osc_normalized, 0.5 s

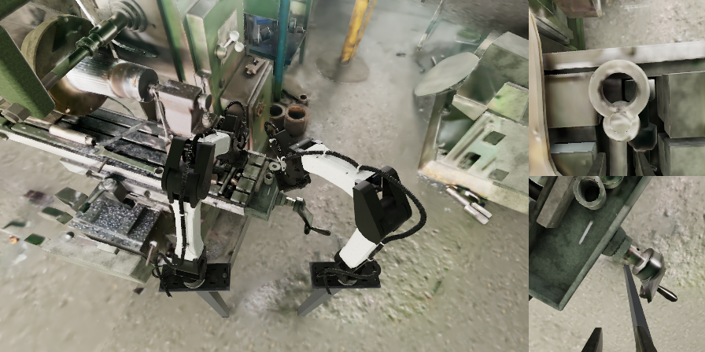R 269 -65 85, 16 3 -99, 26 -96 1, 24. L 422 116 10, 32 -13 -94, -41 -91 -1, 22. Camera -194 47 901, 53 -3 -85, -2 -100 3

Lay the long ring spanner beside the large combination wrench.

[0.000, 0.000, 0.000, 0.000, 0.000, 0.000, 0.47, 0.001, 0.001, -0.001, 0.002, 0.000, 0.001, 1.00]
